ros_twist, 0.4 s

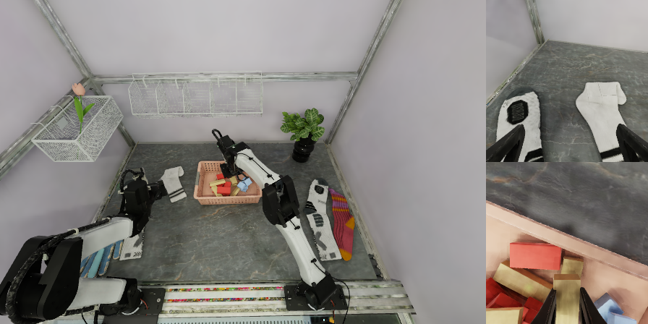R 486 -14 52, 29 13 -95, 38 -93 -1, 24. L 392 331 116, 86 29 -41, 30 -95 -4, 94. Camera -50 -63 790, 64 -1 -77, -2 -100 0

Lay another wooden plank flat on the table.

right_twist: {linear: {x: -0.054, y: -0.056, z: 0.091}, angular: {x: -0.02, y: 0.03, z: -0.12}}
right_gripper: {position: 0.000}
left_twist: {linear: {x: 0.085, y: -0.099, z: 0.030}, angular: {x: -0.20, y: 0.26, z: -0.07}}
left_gripper: {position: 0.094}
